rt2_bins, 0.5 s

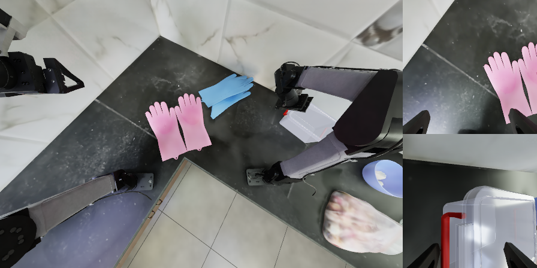R 311 -472 81, -10 -75 -65, -53 -51 67, 76. L 272 357 318, 47 0 -88, 3 -100 2, 92. Camera 55 5 566, 28 -3 -96, -4 -100 2

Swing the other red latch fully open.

0 126 126 124 109 146 127 79 128 128 128 128 128 128 0
